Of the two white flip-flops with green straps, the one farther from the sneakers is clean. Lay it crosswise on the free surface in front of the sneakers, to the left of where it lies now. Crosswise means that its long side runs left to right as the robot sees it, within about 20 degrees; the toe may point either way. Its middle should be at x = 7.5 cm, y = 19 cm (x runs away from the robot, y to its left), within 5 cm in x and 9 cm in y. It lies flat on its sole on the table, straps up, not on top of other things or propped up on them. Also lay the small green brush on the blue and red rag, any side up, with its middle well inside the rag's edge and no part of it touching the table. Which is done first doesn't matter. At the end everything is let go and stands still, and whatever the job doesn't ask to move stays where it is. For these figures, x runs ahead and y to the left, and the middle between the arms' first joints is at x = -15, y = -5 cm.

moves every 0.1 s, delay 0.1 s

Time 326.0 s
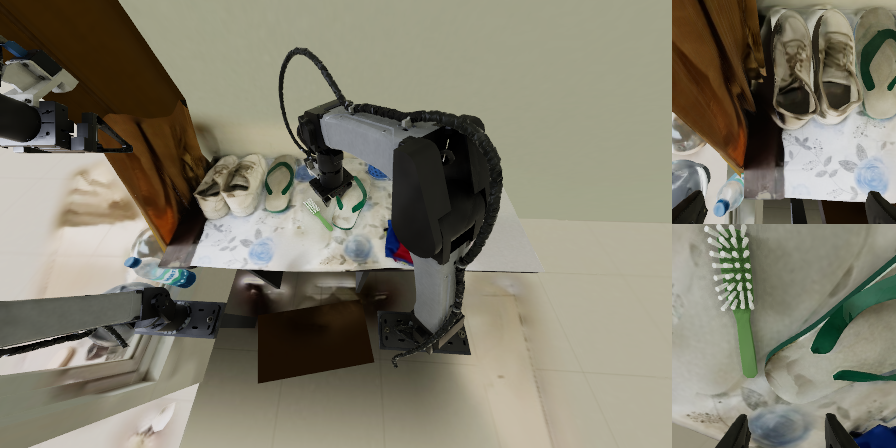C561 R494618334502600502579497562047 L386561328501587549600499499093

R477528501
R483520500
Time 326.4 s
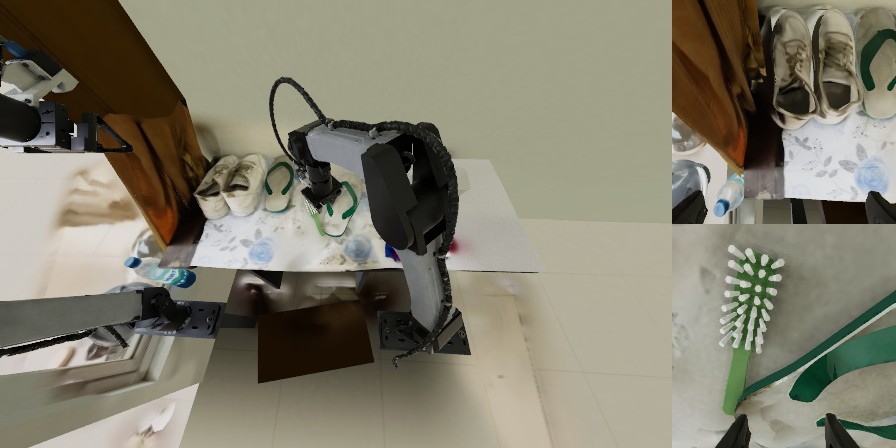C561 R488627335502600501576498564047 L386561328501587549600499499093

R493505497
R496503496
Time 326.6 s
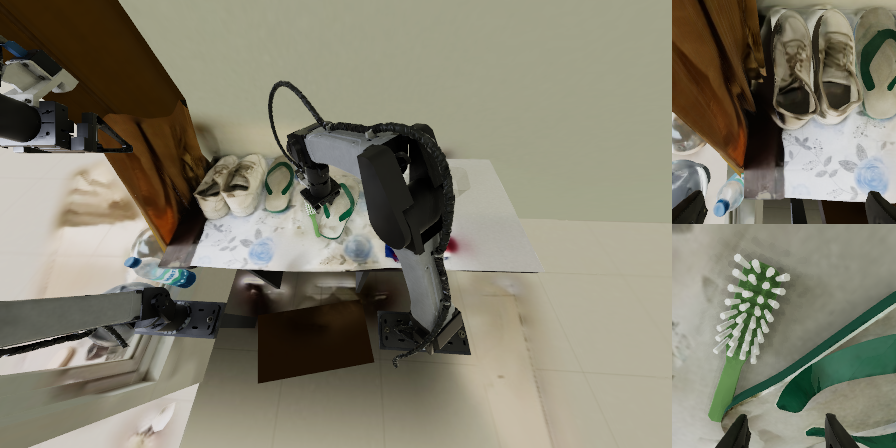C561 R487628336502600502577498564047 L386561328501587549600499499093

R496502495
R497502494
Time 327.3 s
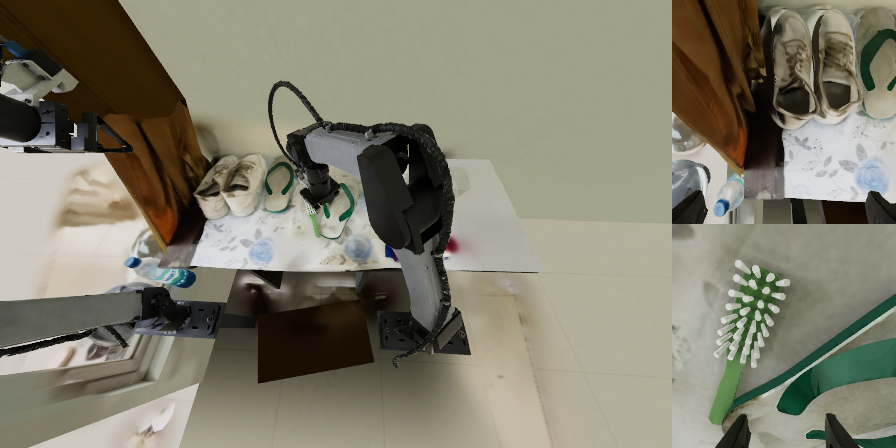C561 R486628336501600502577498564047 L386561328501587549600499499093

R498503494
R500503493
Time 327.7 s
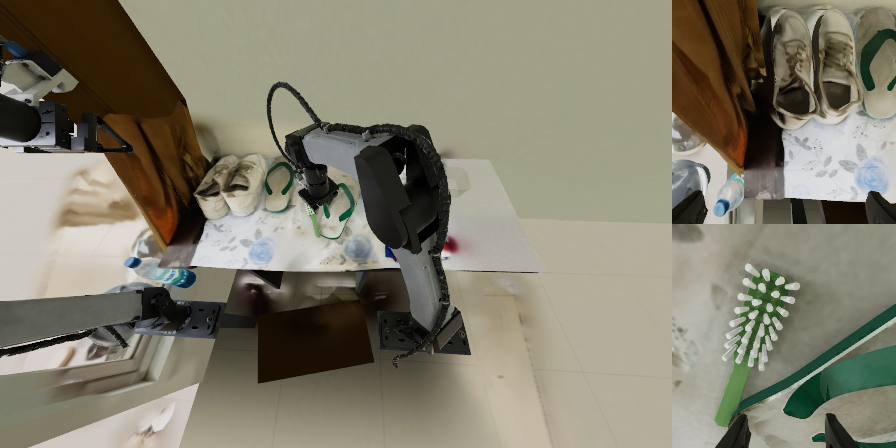C561 R485629336500600501577499564047 L386561328501587549600499499093

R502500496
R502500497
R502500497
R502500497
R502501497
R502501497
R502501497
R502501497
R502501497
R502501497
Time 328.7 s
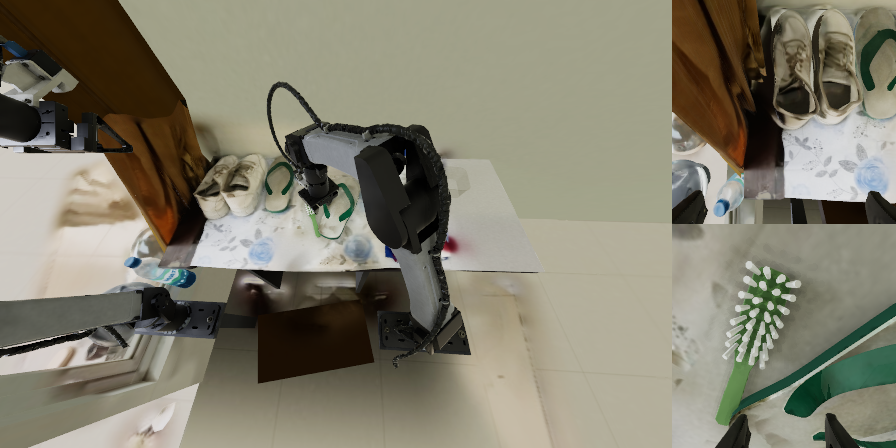C561 R485629335501600501577499564047 L386561328501587549600499499093

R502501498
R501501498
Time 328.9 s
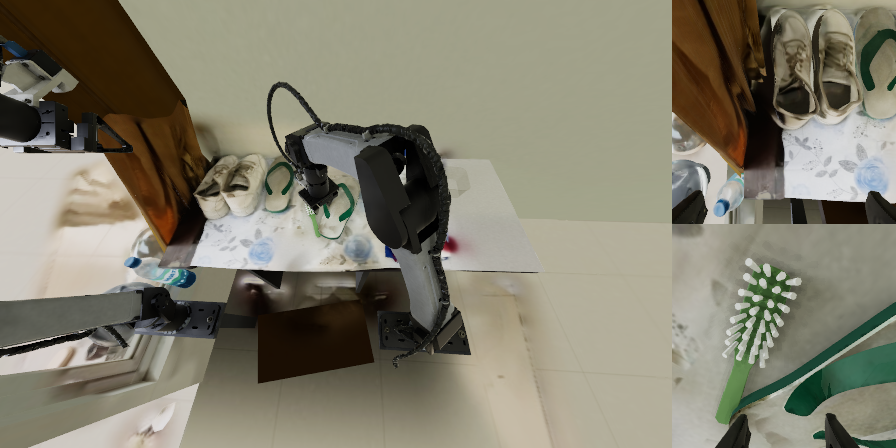C561 R486629335501600500577499564047 L386561328501587549600499499093

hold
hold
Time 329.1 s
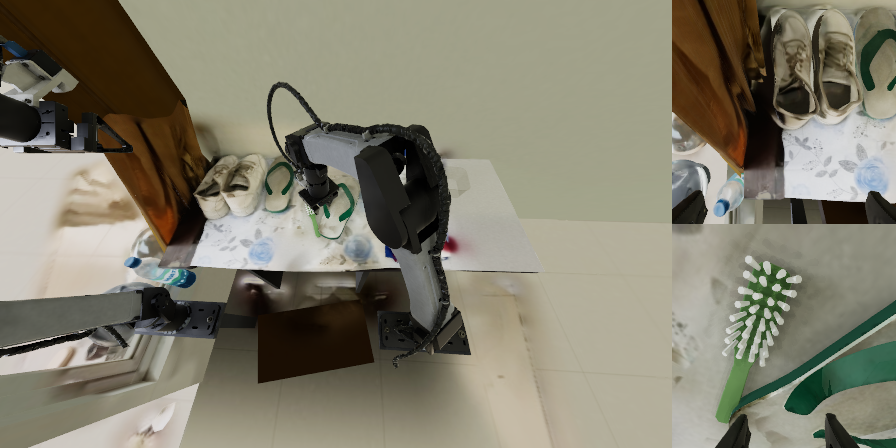C561 R486629335501600500577499564047 L386561328501587549600499499093

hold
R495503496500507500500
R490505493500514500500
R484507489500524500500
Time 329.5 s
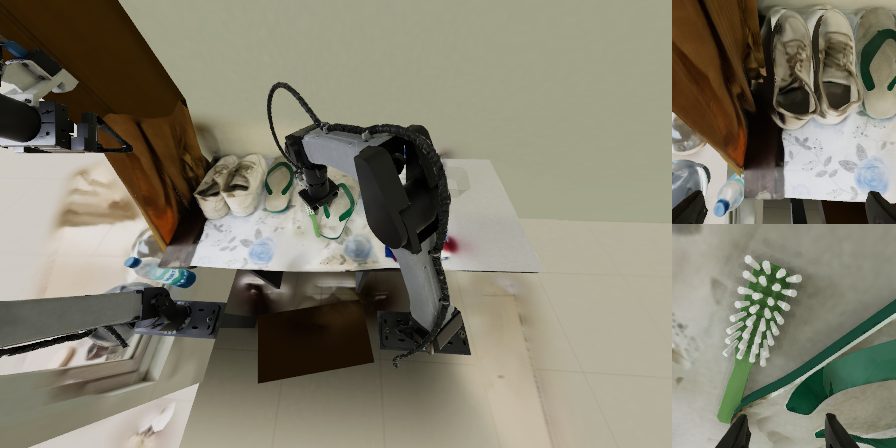C561 R485629334501600500579499562047 L386561328501587549600499499093

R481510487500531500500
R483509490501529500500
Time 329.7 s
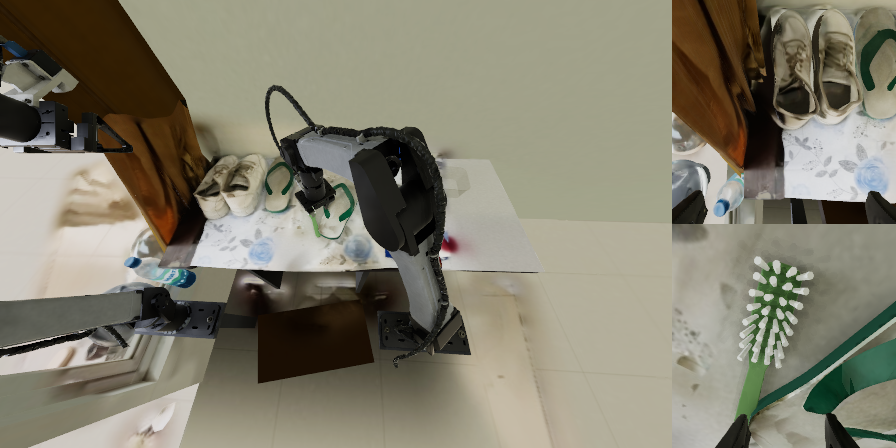C561 R482629332501600499584499553047 L386561328501587549600499499093

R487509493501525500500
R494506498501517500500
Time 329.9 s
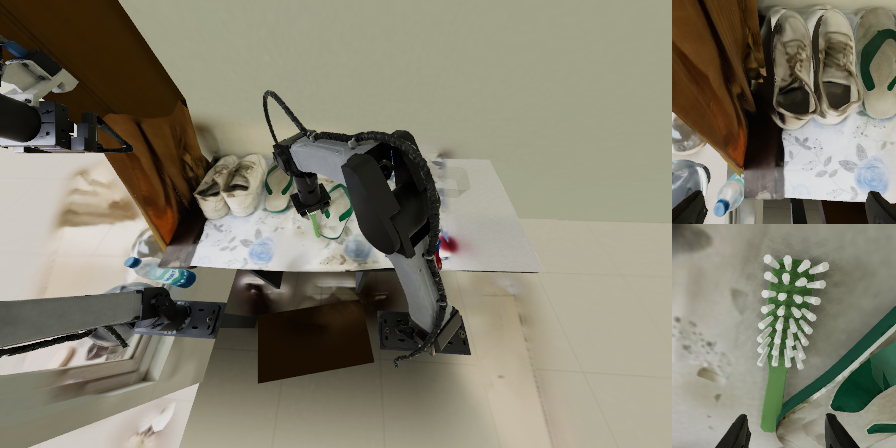C561 R479630330502600499591499542047 L386561328501587549600499499093

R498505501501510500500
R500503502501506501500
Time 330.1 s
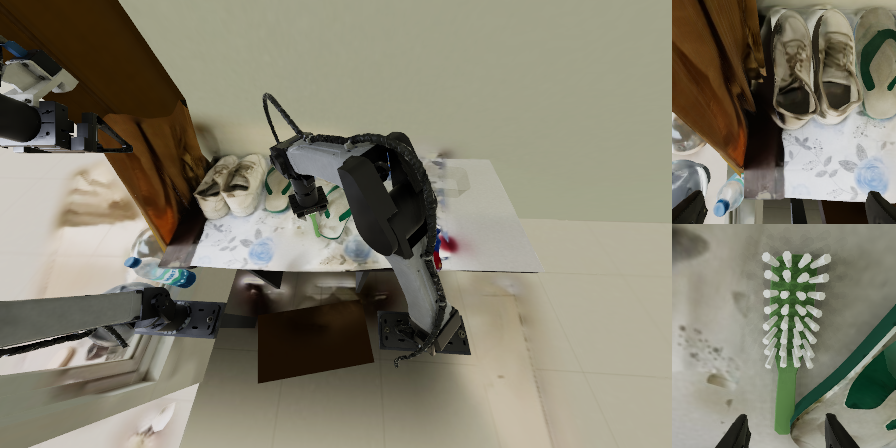C561 R478631329502600499594499534047 L386561328501587549600499499093

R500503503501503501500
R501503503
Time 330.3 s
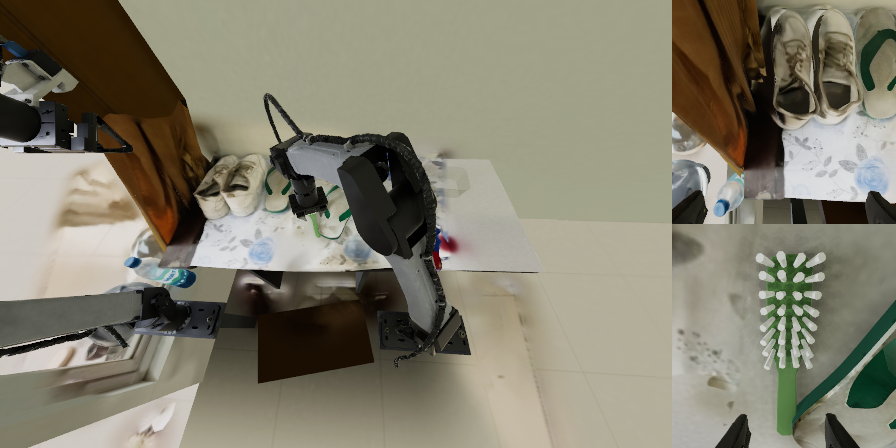C561 R478631329501600499595499532047 L386561328501587549600499499093

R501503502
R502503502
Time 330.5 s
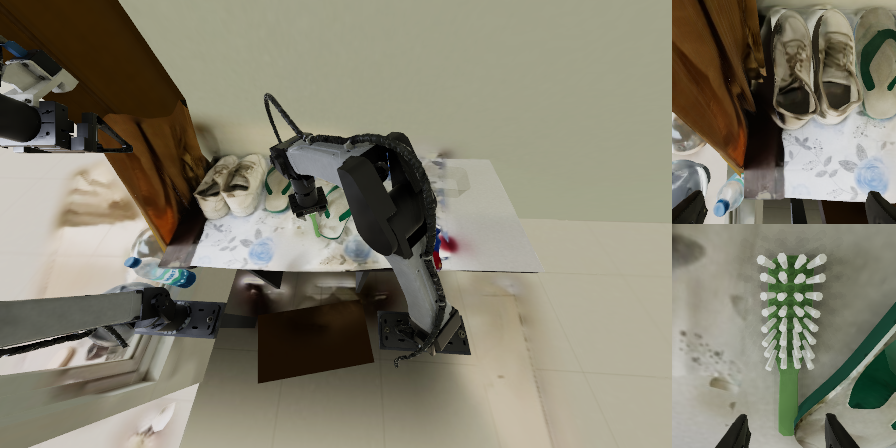C561 R478631329501600499595499531047 L386561328501587549600499499093

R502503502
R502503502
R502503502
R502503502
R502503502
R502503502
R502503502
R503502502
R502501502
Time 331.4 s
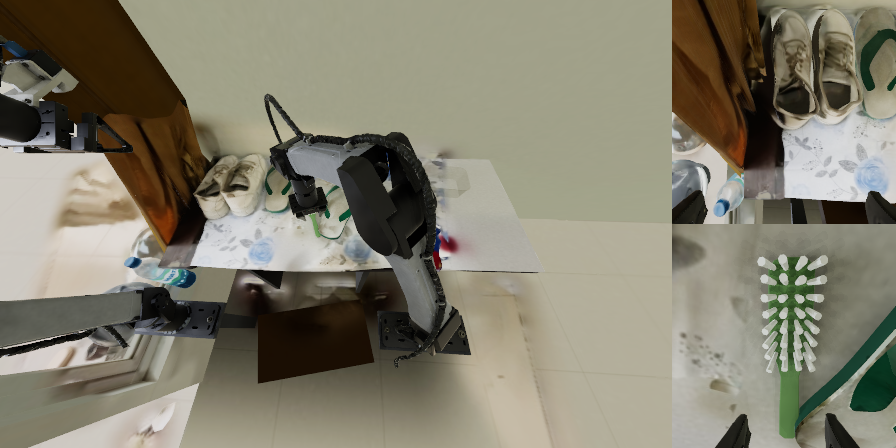C561 R478632329501600499595500531047 L386561328501587549600499499093

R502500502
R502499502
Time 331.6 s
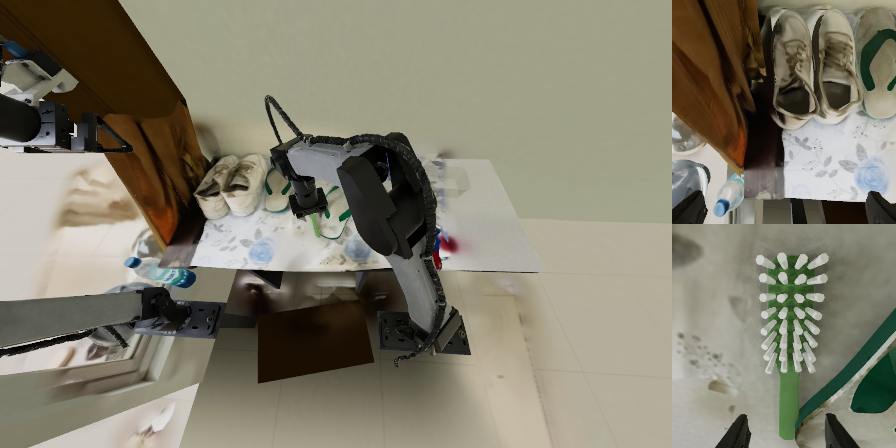C561 R478632329501600499595500531047 L386561328501587549600499499093

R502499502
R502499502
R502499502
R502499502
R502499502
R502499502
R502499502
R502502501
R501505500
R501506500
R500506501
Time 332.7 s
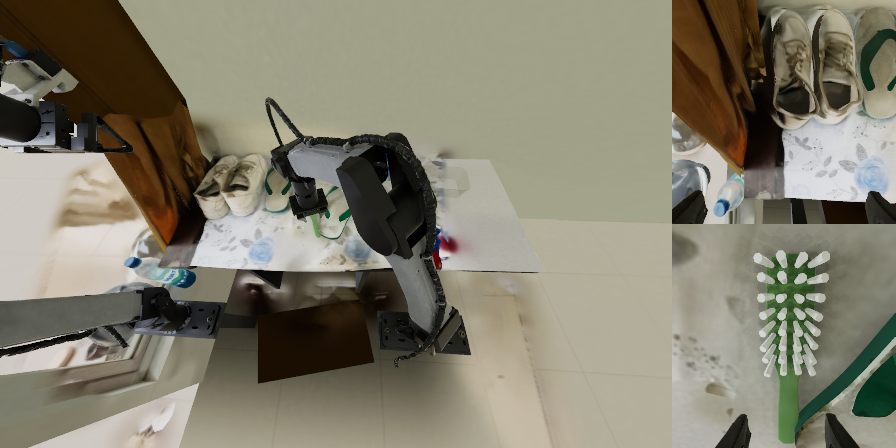C561 R478633329501600499595500531047 L386561328501587549600499499093

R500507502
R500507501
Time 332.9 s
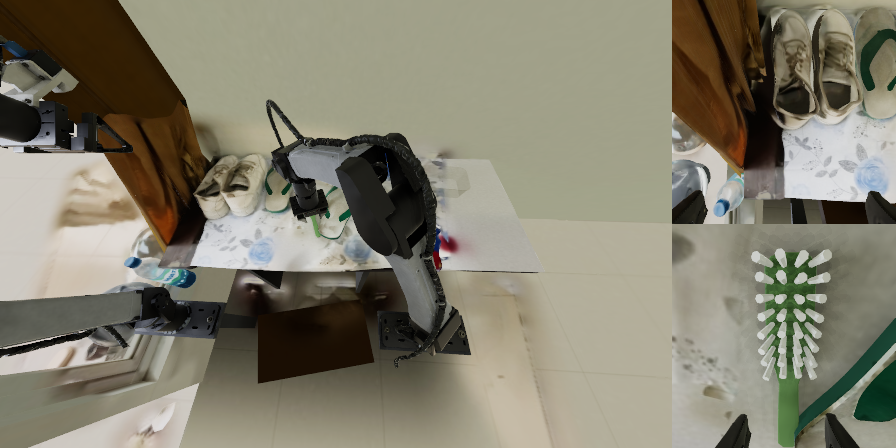C561 R478634329501600499595500531047 L386561328501587549600499499093

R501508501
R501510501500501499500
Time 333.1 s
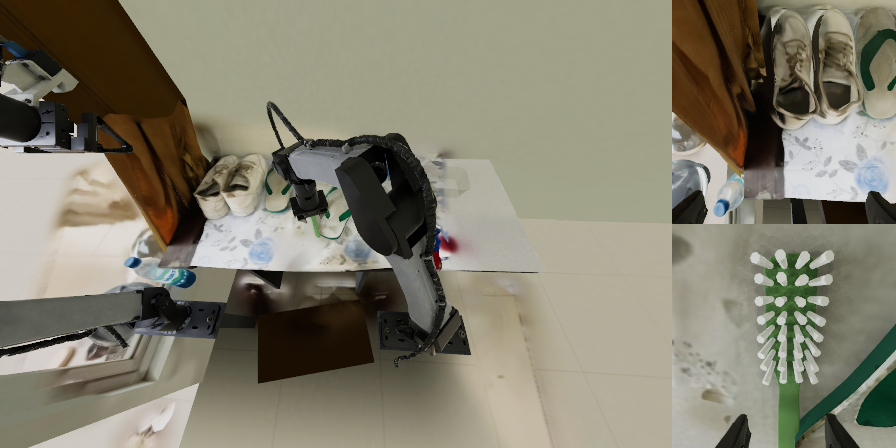C561 R478635329500600499595500531047 L386561328501587549600499499093

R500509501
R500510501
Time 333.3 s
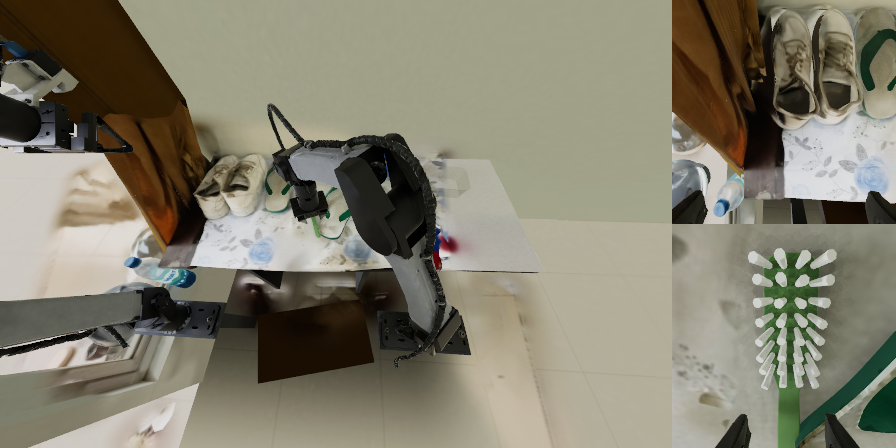C561 R478636329500600499595500531047 L386561328501587549600499499093

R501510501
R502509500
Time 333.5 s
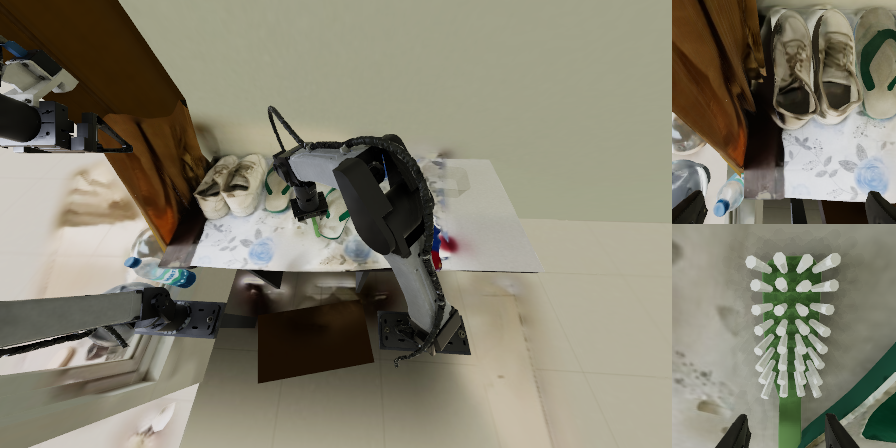C561 R478637329500600499595500531047 L386561328501587549600499499093

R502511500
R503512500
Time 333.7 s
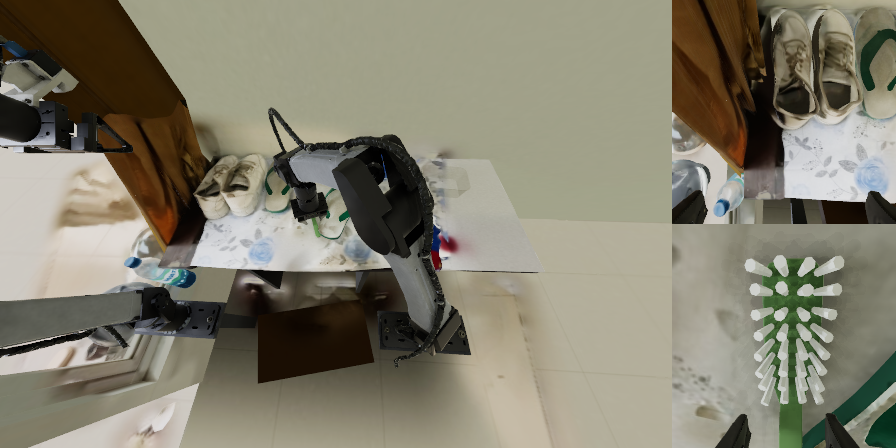C561 R478637329500600500595500530047 L386561328501587549600499499093

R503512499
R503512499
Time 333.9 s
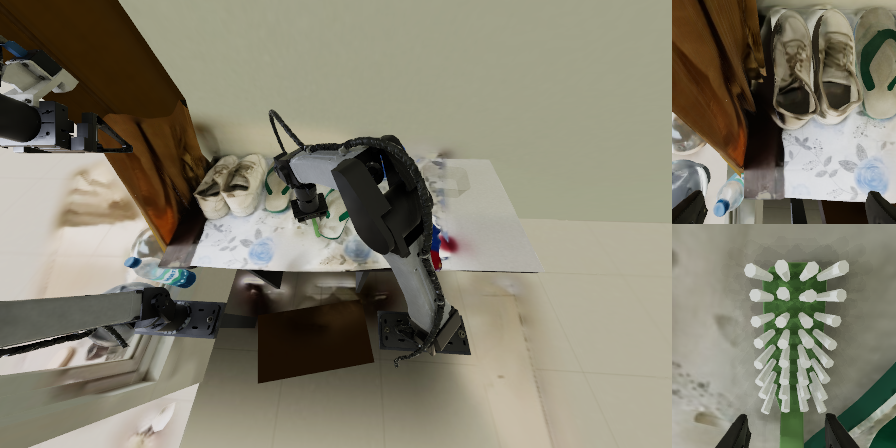C561 R477638329500600500595500530047 L386561328501587549600499499093

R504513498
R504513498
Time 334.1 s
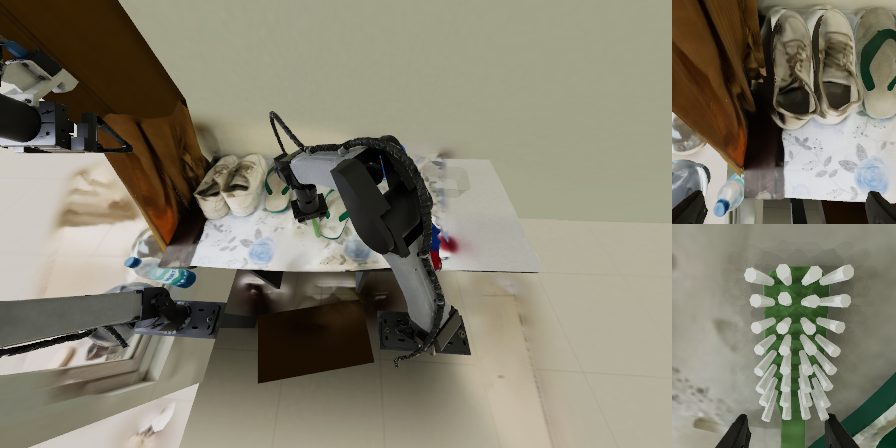C561 R477639330499600501595501530047 L386561328501587549600499499093

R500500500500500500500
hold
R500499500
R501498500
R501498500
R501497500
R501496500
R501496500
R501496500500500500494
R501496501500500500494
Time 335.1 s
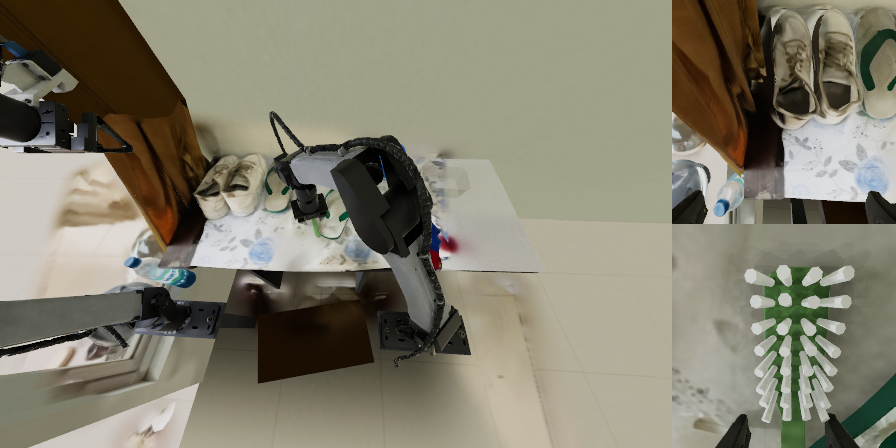C561 R477639330499600501595501530045 L386561328501587549600499499093

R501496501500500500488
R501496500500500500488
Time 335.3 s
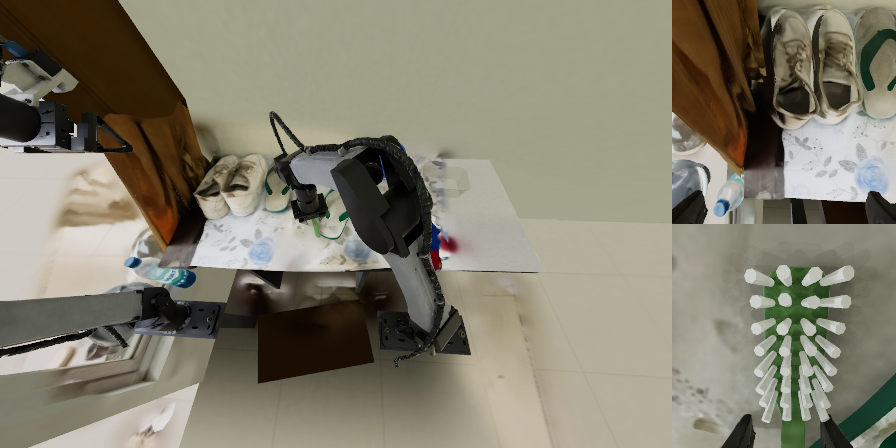C561 R477639330499600501595501530039 L386561328501587549600499499093

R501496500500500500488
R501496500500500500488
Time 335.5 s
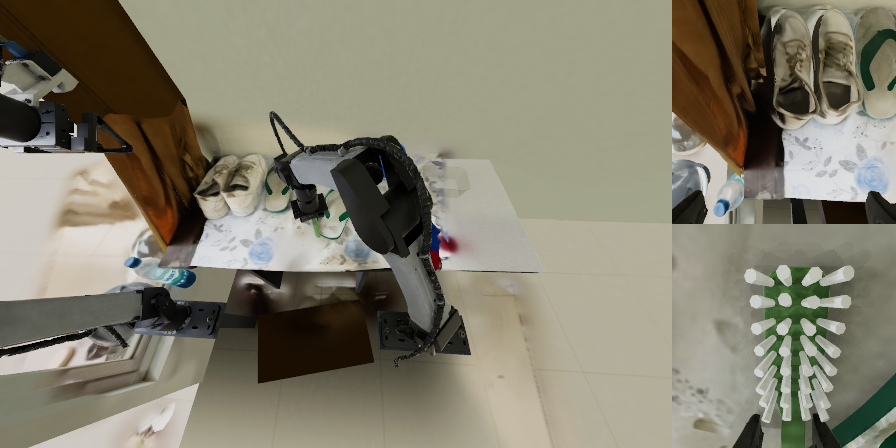C561 R477639330499600501595501530030 L386561328501587549600499499093

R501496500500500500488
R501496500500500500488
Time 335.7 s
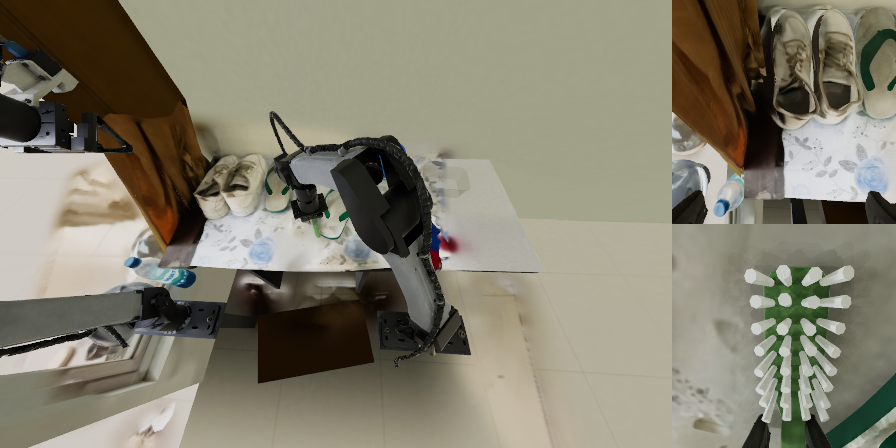C561 R477639330499600501595501530021 L386561328501587549600499499093

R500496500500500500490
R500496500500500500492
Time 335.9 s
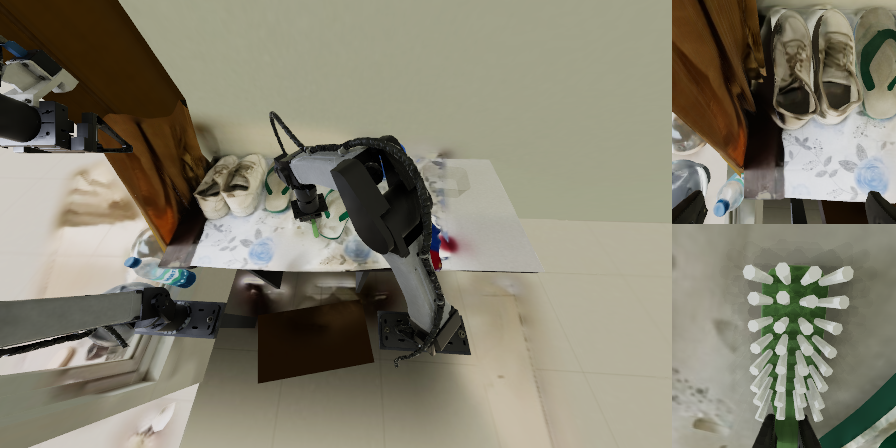C561 R477639330499600501595500530015 L386561328501587549600499499093

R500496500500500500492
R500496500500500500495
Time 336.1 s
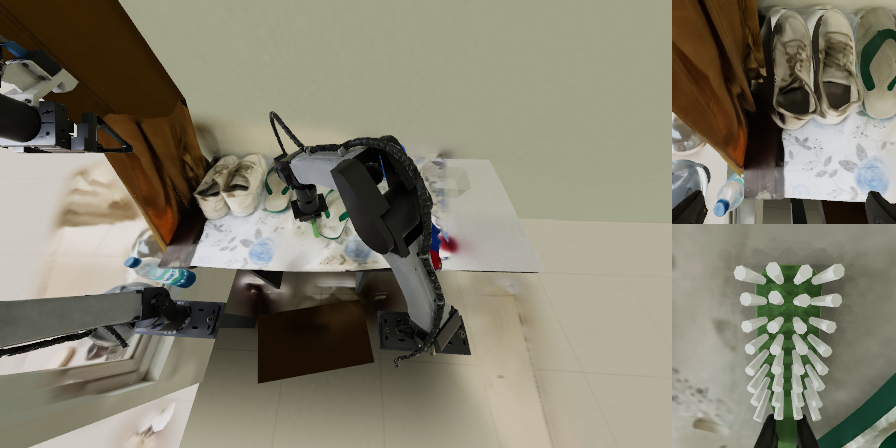C561 R477639330499600501595500530014 L386561328501587549600499499093

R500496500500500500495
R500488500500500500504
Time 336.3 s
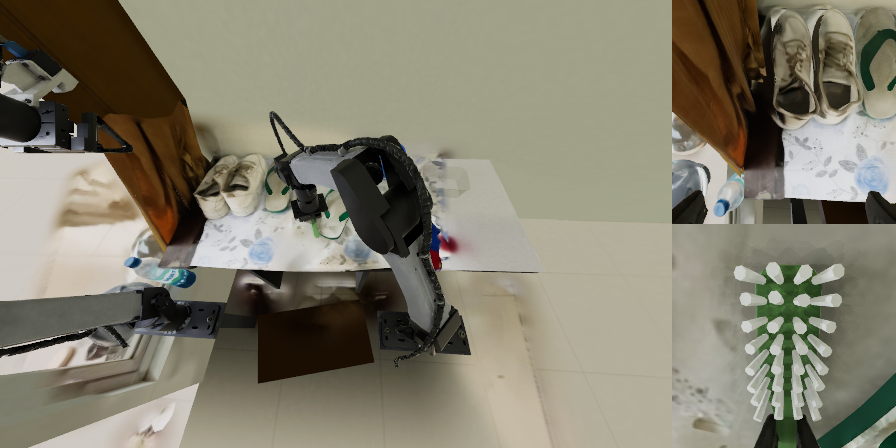C561 R477639330499600501595500530013 L386561328501587549600499499093

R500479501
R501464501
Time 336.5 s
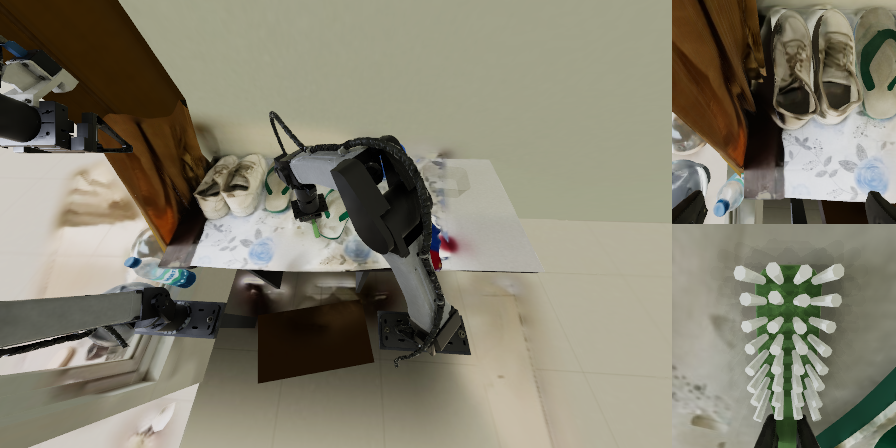C561 R478638329500600499595500530013 L386561328501587549600499499093

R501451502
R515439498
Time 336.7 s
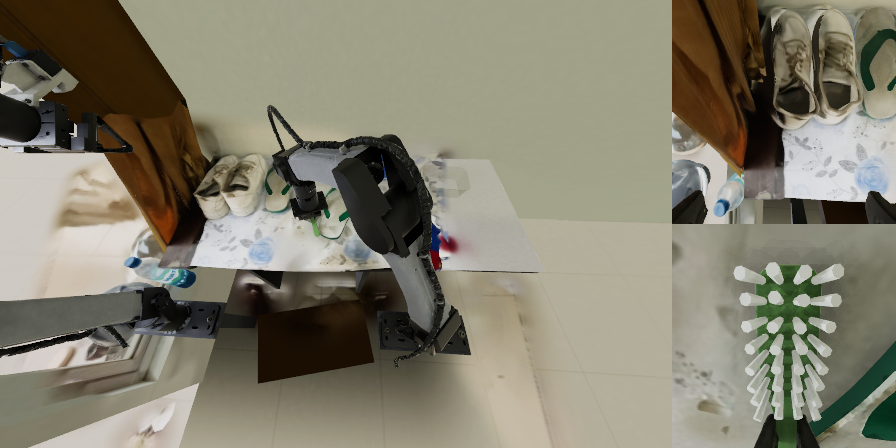C561 R478635329501600499595499530014 L386561328501587549600499499093

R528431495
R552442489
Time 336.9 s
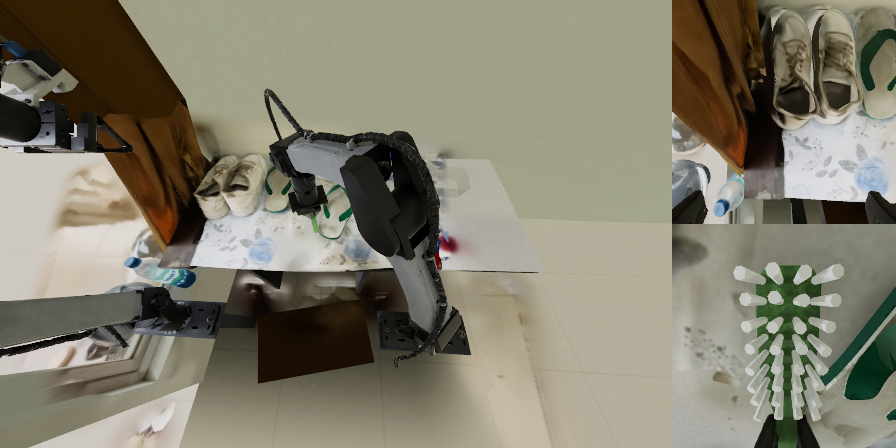C561 R479627329500600499595500530014 L386561328501587549600499499093

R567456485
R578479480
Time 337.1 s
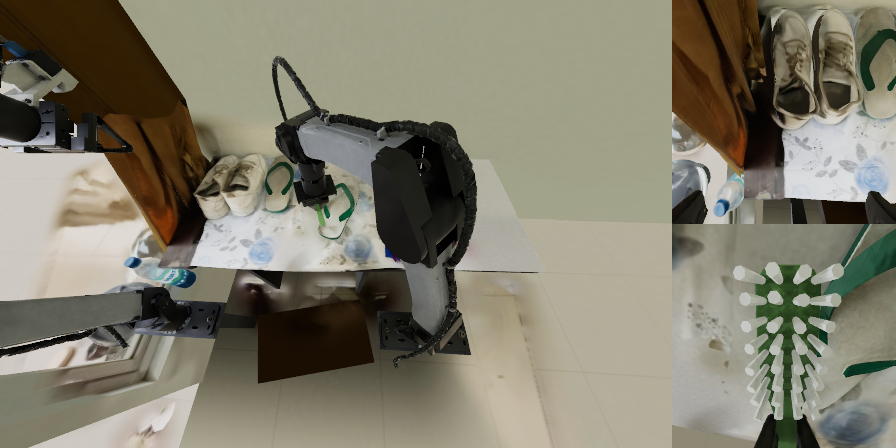C561 R487616328499600501596501528014 L386561328501587549600499499093

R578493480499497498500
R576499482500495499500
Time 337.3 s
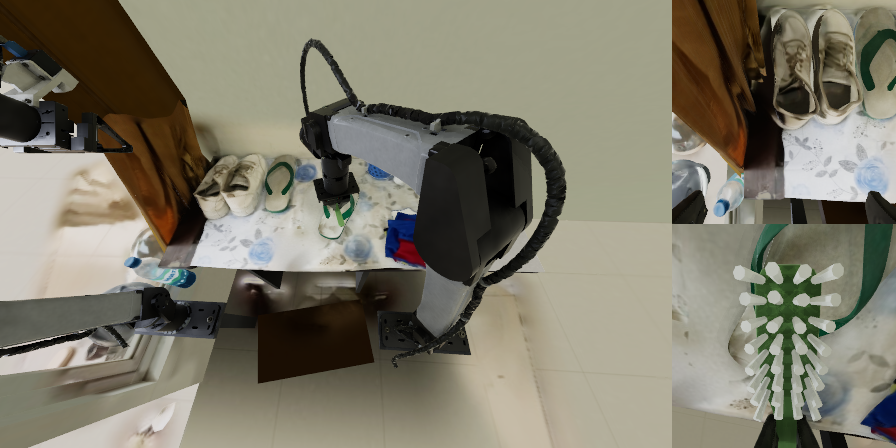C561 R501613324500600500597500526014 L386561328501587549600499499093

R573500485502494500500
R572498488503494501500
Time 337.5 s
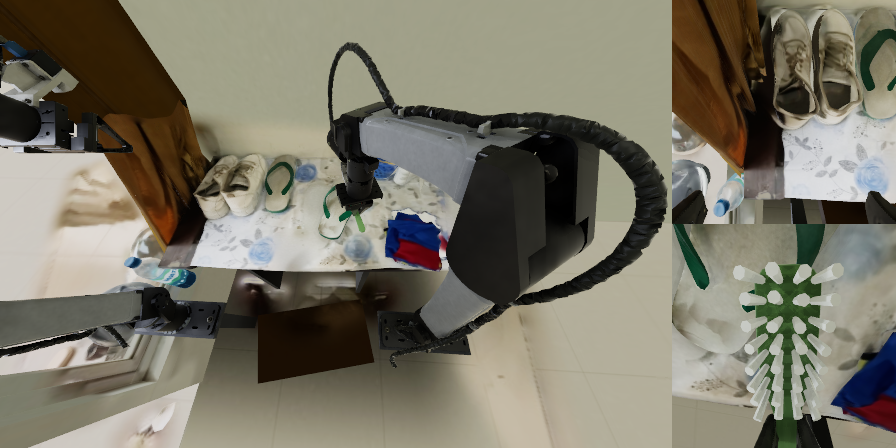C561 R515613320502600496597499525014 L386561328501587549600499499093

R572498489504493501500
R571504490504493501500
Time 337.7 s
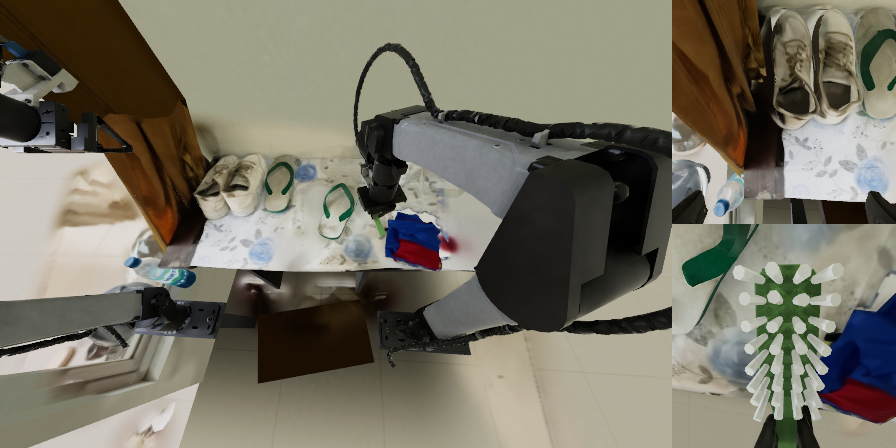C561 R528612317501600496597500524014 L386561328501587549600499499093

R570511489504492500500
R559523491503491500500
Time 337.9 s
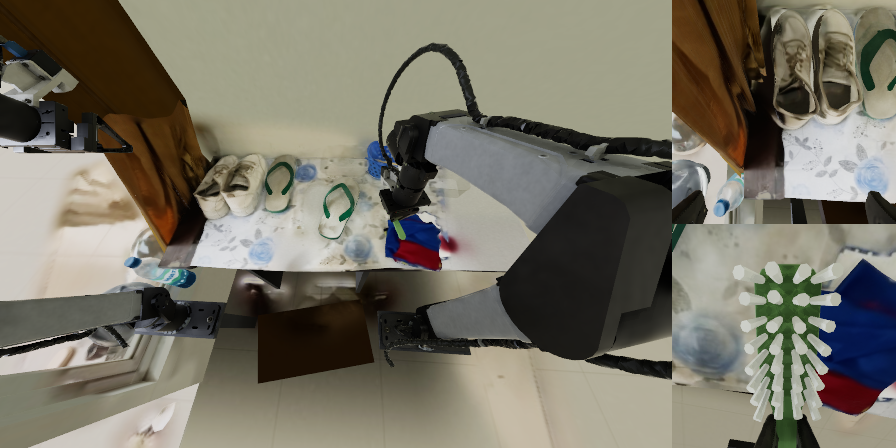C561 R540613314500600497597500522014 L386561328501587549600499499093

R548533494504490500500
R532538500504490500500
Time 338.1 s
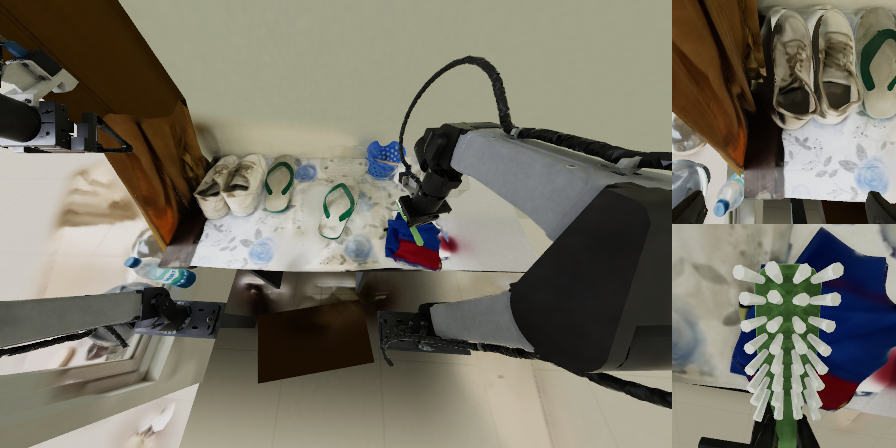C561 R551616311500600495598501522014 L386561328501587549600499499093

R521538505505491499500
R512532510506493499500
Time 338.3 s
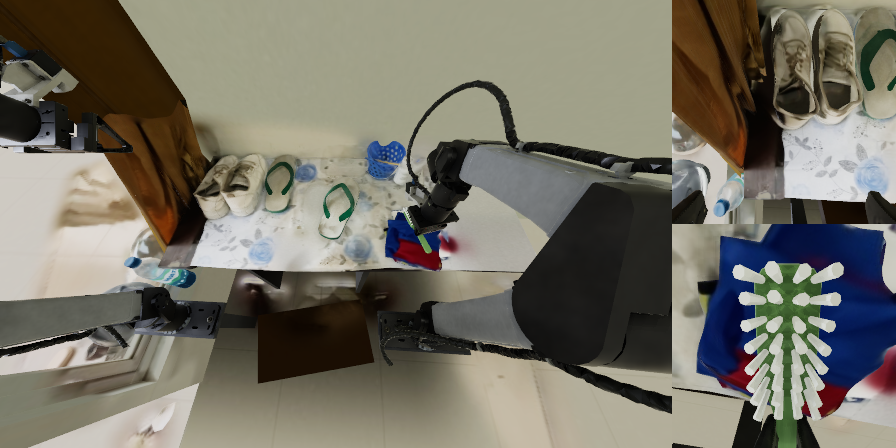C561 R556622309500600494597501524014 L386561328501587549600499499093

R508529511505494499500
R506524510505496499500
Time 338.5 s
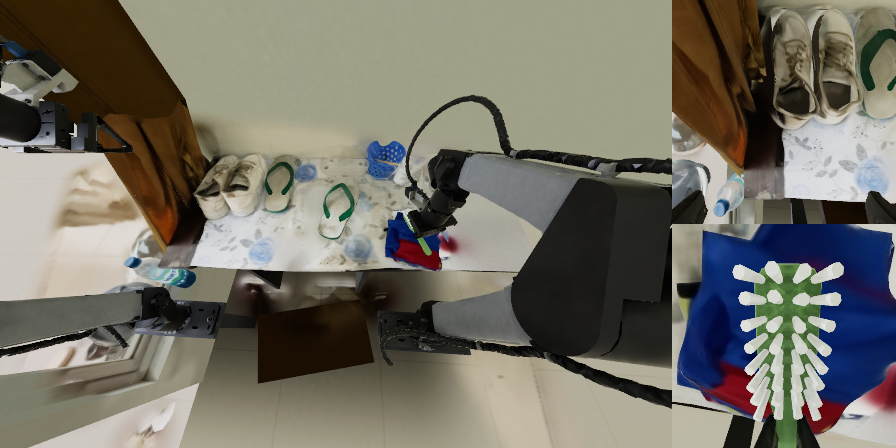C561 R557627309500600496596501528014 L386561328501587549600499499093

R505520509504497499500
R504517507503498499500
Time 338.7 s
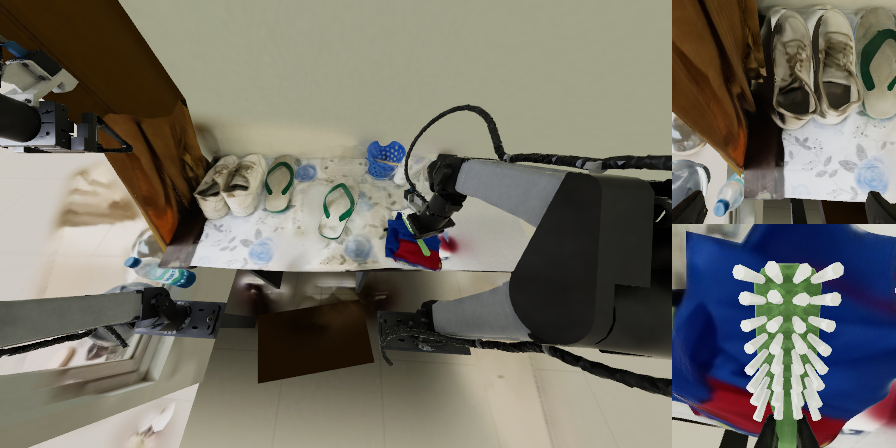C561 R558630310500600497596501529014 L386561328501587549600499499093

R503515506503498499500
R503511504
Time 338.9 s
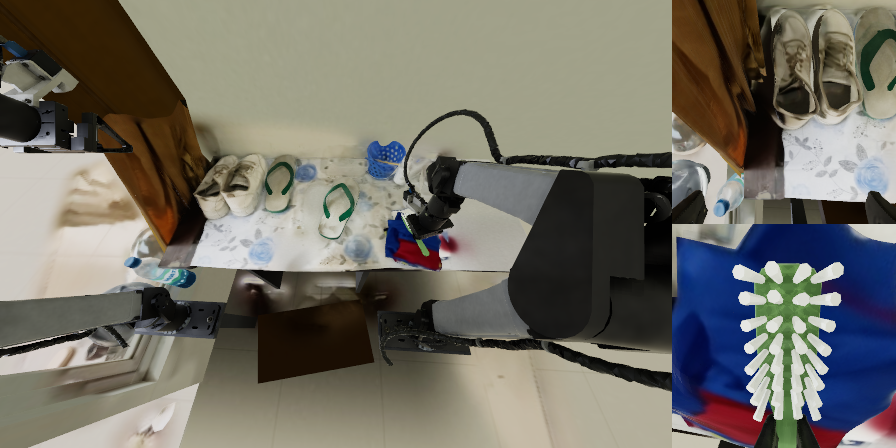C561 R558632311500600498596500529014 L386561328501587549600499499093

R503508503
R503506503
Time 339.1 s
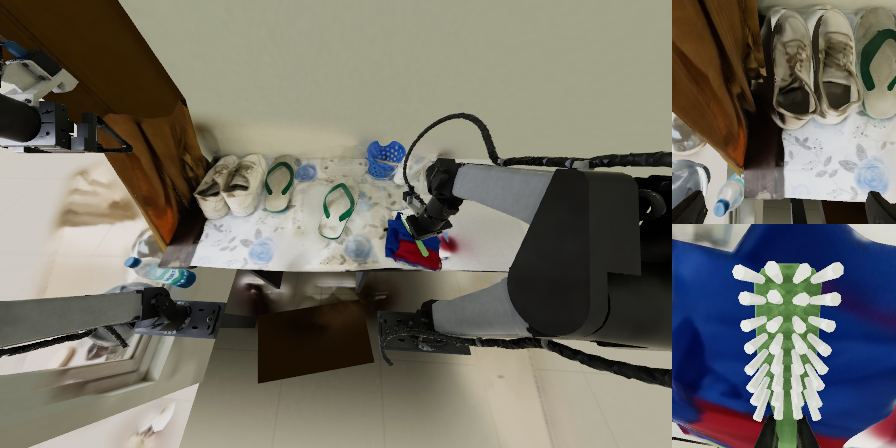C561 R558633311500600499596500529014 L386561328501587549600499499093

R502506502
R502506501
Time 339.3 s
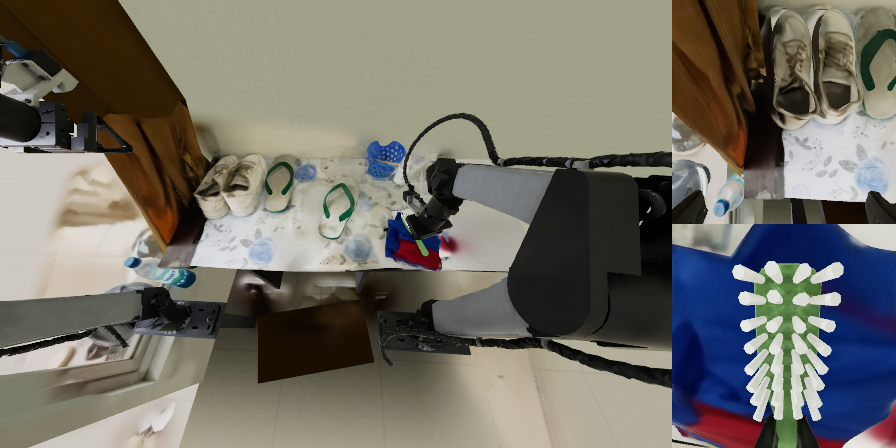C561 R558633312501600499596500529014 L386561328501587549600499499093

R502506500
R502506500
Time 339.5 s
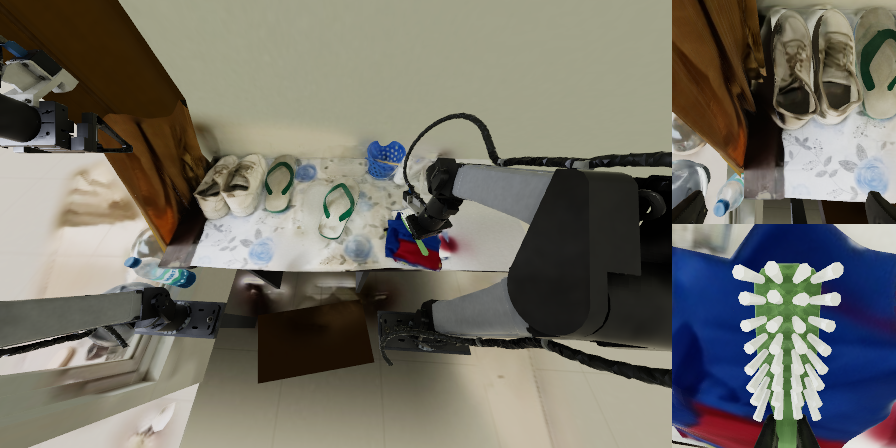C561 R558633312501600500596499529014 L386561328501587549600499499093

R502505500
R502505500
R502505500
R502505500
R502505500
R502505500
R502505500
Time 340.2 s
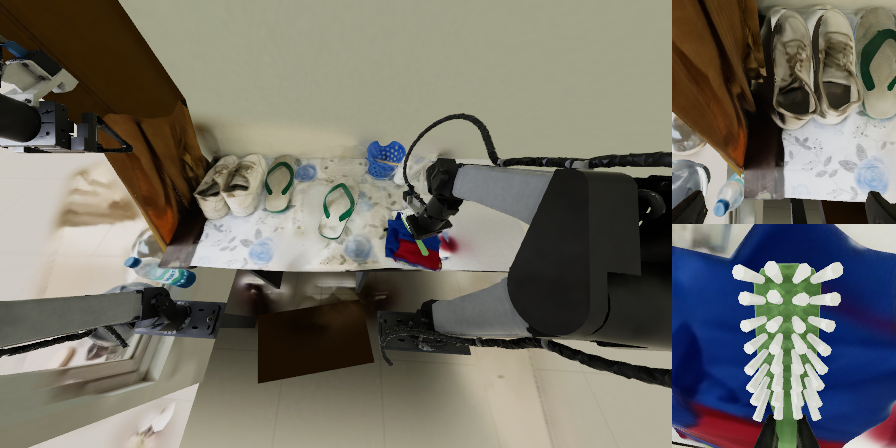C561 R558633312501600500595499530014 L386561328501587549600499499093

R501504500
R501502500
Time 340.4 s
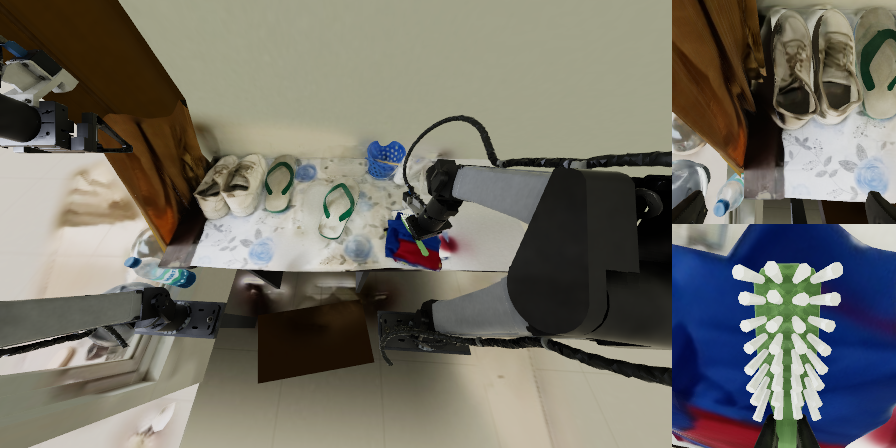C561 R558634312501600500595499530014 L386561328501587549600499499093

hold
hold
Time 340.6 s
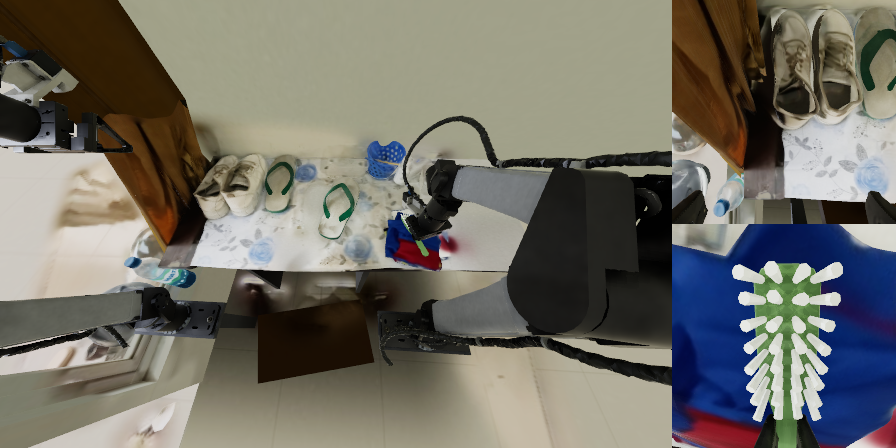C561 R558634312501600500595499530014 L386561328501587549600499499093

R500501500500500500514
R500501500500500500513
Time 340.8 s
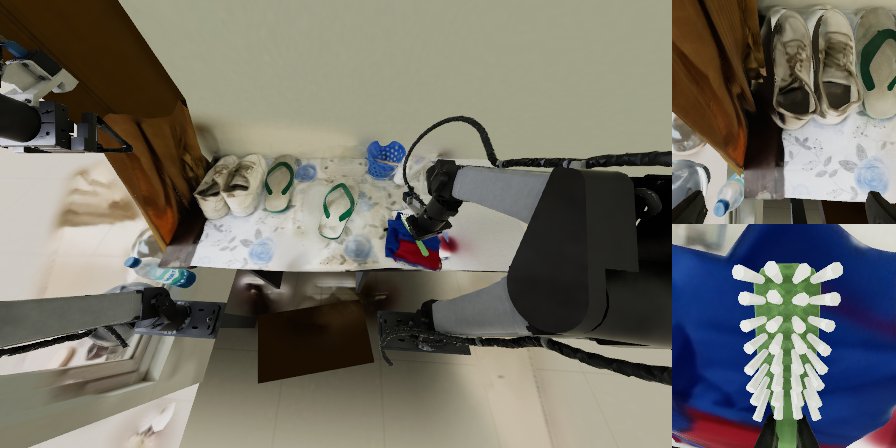C561 R558634312501600500595499530015 L386561328501587549600499499093

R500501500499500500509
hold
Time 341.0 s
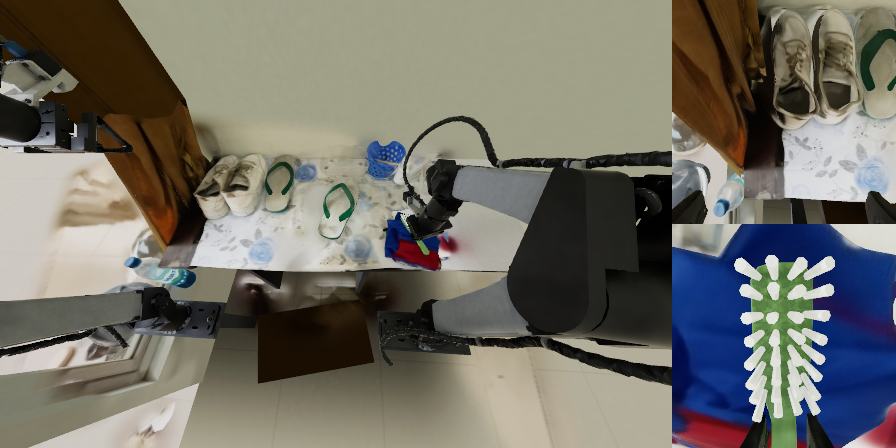C561 R559634312502600500595498530025 L386561328501587549600499499093

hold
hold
